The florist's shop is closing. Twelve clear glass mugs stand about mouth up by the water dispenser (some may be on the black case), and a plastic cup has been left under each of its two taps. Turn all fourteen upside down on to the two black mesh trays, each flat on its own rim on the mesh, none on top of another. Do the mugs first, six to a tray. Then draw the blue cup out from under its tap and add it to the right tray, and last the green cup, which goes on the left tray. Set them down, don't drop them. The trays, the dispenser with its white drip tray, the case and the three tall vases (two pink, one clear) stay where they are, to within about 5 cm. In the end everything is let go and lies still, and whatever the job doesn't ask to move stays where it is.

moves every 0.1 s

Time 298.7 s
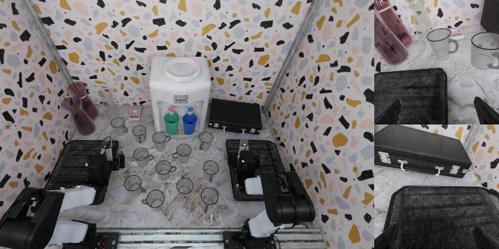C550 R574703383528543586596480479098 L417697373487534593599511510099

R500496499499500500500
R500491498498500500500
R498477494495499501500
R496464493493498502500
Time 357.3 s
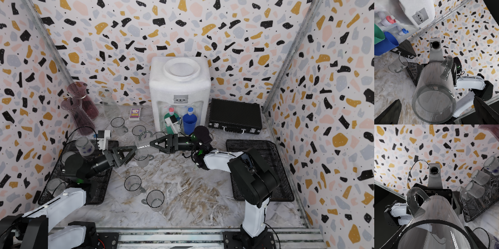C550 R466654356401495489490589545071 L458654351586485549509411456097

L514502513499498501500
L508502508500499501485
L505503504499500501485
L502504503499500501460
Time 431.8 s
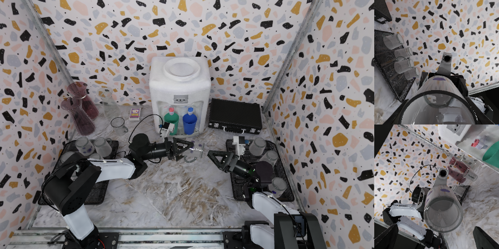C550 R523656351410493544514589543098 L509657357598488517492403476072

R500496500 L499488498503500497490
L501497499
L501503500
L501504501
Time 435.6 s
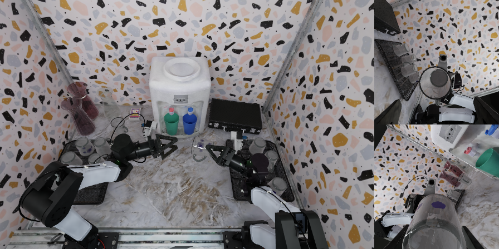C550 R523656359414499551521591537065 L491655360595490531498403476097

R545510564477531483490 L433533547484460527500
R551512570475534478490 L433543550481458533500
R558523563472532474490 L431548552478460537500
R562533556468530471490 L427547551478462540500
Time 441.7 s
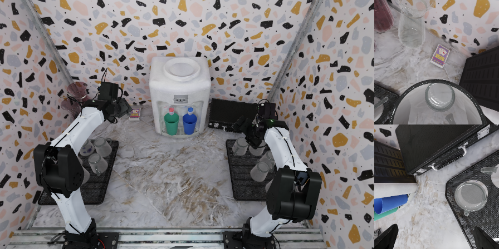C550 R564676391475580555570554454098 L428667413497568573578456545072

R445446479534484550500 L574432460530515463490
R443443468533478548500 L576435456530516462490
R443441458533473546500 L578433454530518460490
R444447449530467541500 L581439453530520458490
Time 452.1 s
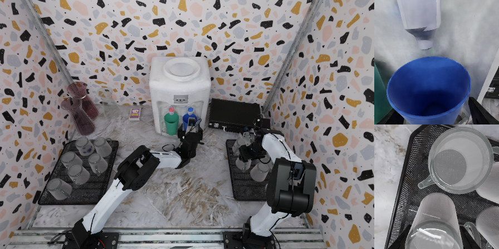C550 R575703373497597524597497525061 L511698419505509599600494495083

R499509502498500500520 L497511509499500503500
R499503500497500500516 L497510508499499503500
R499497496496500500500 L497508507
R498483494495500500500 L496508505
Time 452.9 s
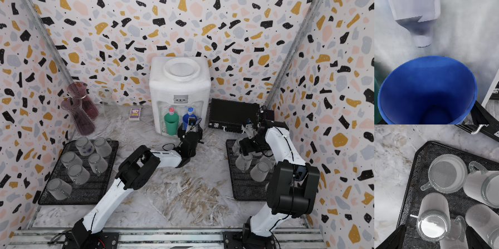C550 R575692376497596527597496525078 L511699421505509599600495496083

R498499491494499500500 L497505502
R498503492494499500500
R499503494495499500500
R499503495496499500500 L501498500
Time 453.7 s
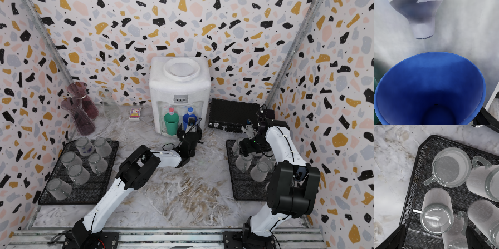C550 R574691373497597523597497525078 L510701421504510599600497496083

R501502500
R501503500
R501503501
R501503500
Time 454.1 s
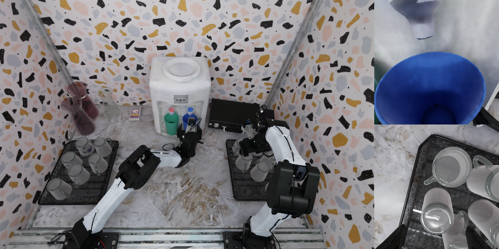C550 R574692373496597522597498525078 L510701421504510599600497496083

R501502500
hold
hold
R495497498500501500521 L501499500500500499465
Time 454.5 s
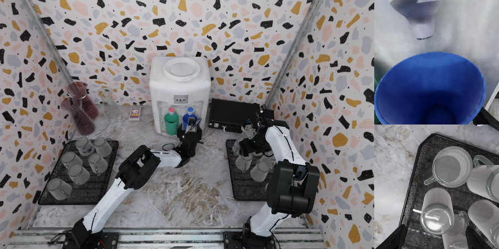C550 R574692373496597522597498526083 L510701421504510599600497496075

R490494496501501501521 L500499500500500499465
R474483496509501508511 L500495500500500500482
R462473496516500515500 L500492499500500500483
R452462496527497524500 L499481490501500498483
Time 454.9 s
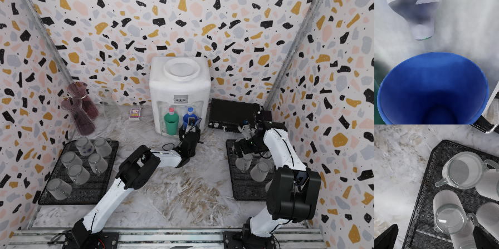C550 R567688372490595529596502527098 L510701421504510599600497496067

R447456501535493530500 L498469481503499496490
R448456502537489533500 L495463453504498494490
R449455503538486534500 L492457430506496492490
R452453498537481534500 L499453421504500471490
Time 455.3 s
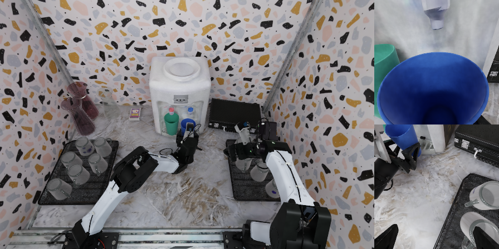C550 R552678369461575553590519540098 L508699407504513599600499496067

R454451492537478533500 L505448425502504449490
R458449483537474531500 L500445441499505435490
R459449475537471529500 L493446453497505429490
R462451467535468525500 L490449461495505429490
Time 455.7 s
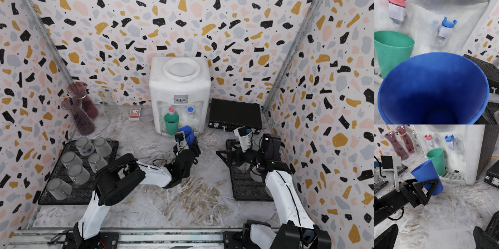C550 R539668363431541559571528564098 L508686388514510598586450493067

R464454462534466522500 L491454460494506431490
R467459461533465517500 L492454458494507432490
R470465461531466513500 L493452456494507432490
R467468469528471508500 L491450457494507432490
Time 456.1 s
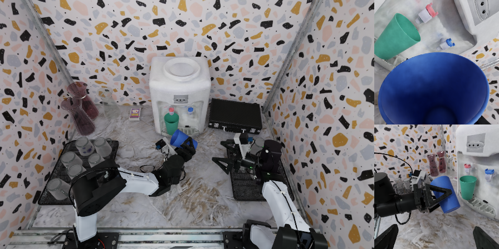C550 R530659354410512542544518588098 L504675376523505597541409495067

R462472475525475505500 L488448459494506432490
R459480492517487502500 L485448458494505436490
R461488508510499501500 L483449457494504440490
R469492508505501501500 L486455461497503458490
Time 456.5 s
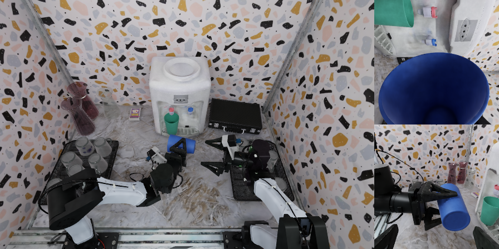C550 R516656349403505525525506597098 L500662363528496596486401500067

R477491507504501501500 L488463467499502475490
R490489505504502501500 L490477480500501487490
R496489503504502501500 L490489489500500494490
R500491503503502501500 L491498495499499497490
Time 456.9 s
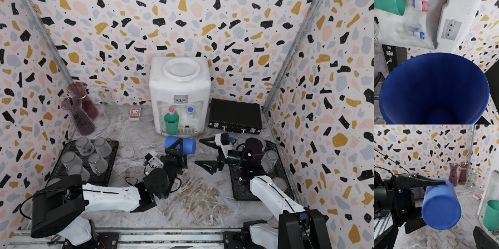C550 R512655350403505524525506597098 L499654358529491595471404500067

R500491502503502501500 L493501496
R500492502503502501500 L493500496
R500492502503502501500 L494500496
R500492501503501501500 L495498497
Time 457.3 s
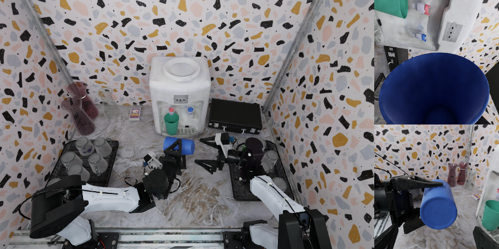C550 R512655350403505526526505596098 L498655357528492596471404500067

R500493500503501501500 L497496497
R500495499 L499497498
R500497499
L501502499
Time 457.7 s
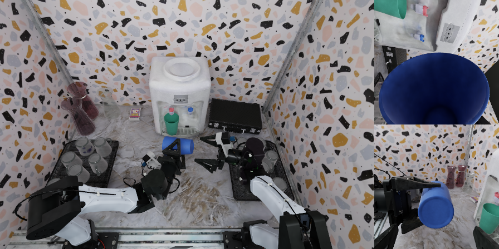C550 R512653350404503526527503596098 L497654357528491596469405500067

L500502500
hold
hold
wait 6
R491502505499502500500
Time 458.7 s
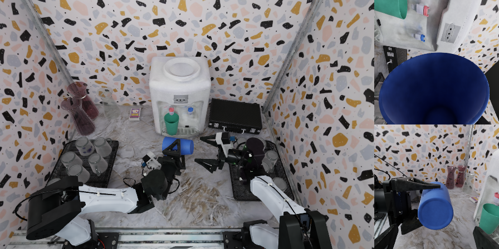C550 R511653350404503527527503596098 L497654357528491596470405500067

R483502510500504500500
R474502513500504500500
R472501516500504500500
R477497514501503501500
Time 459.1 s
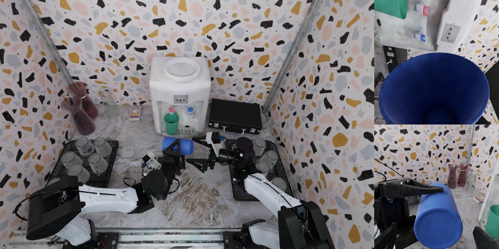C550 R503655351404505526527505596098 L497654357528491596470405500067

R482495511502502501500
R490495507502501501484
R494495504502499501484
R498496503502499500460
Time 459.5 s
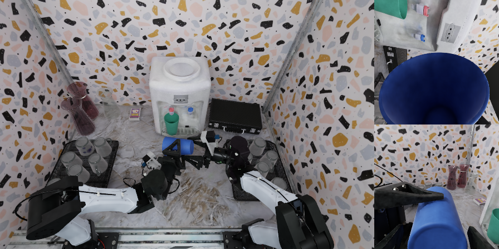C550 R499655352404504527527504596076 L497654357528491596470405500067

R499496503501500500461
R499496503501500500476
R499497502501499500486
R498497501501499500486
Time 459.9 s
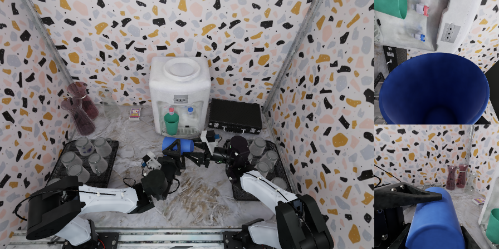C550 R499654353404504527528504596059 L497654357528491596470405500067

R498497501501499500486
R499497501 L501500499500500500532
R499497501 L501501499500501501532
R508498496501498500490 L496501490500499500523
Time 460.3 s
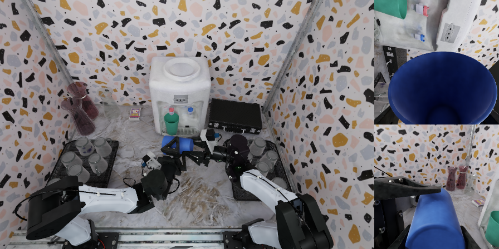C550 R499653353404504527527503596059 L497654357528491596470405500097

R517502490500496500490 L490502481500497500500
R537507491491504498490 L481504467501497507500
R554510492483512496490 L473502458504496512500
R561516498473525492490 L481505478510503531500
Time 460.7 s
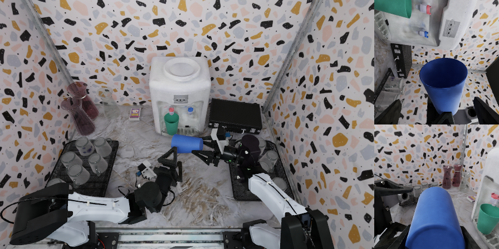C550 R511650353406506534535506594059 L494656345532492594477403500097

R559523505465534489490 L493511501515510548500
R557529507459538487490 L491519524517513558500
R559529507457540485490 L487527529517515563500
R566530501456542483490 L477532524516519564500
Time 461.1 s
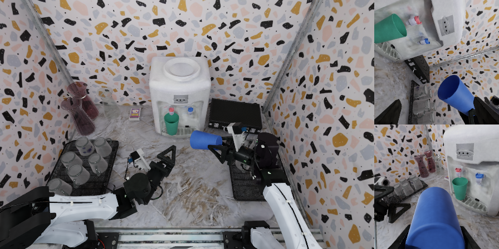C550 R528649358425528560566526570059 L488659352542498591525404486097

R569532493455541481490 L473533519515522563500
R572532482454541479490 L464531510515525561500
R574533473454540478490 L461529504514528559500
R576536463452538476490 L457524492515531555500
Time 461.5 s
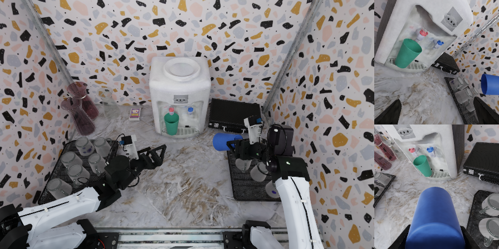C550 R549651358461562568592529527059 L473665359553513584567434467097

R576536455452538475490 L456519484515533551500
R572538450451536474490 L458507472518535545500
R568537446451535473490 L461496464520537540500
R553544456460527479490 L465483463522534530500
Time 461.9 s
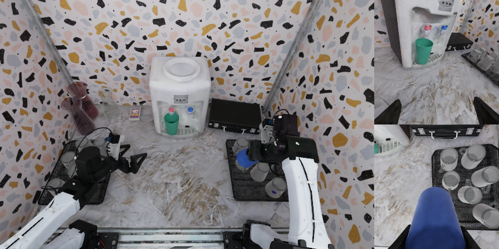C550 R569659350499591542599508486059 L453666355564526573577473442097

R539549466469520485490 L468476464522530522500
R520547474481511494490 L472485480514517514500
R507543482488506499490 L474493495506504509500
R503528489494503501490 L486497501502501505500
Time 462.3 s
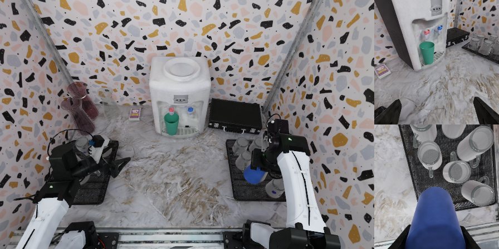C550 R575673343508597521597497476059 L442662350568526569573491432097

R502514494 L494496501501501503500
R503505496 L498494501
R502505495 L499492502
R502506493 L498491503503500501500
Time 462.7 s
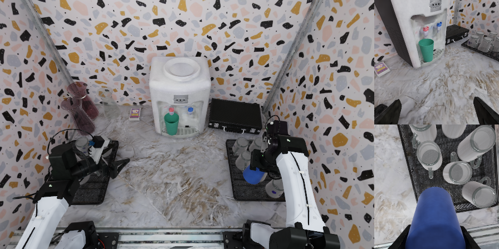C550 R575674344508597523597497476059 L441663350568528568572491431097

R502507492 L498491503503500501500
R502506493 L498492502
R501503495 L499496502
R500501498
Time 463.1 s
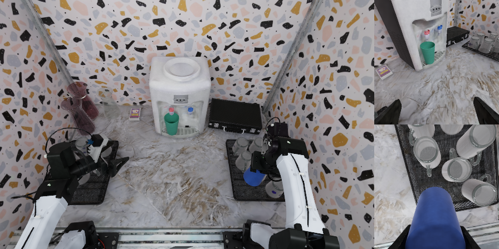C550 R575675343508597522597497475059 L441661351568527568572493431097

R500501498
R500501498
R500501498
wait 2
R500511500
R501522502501500500490
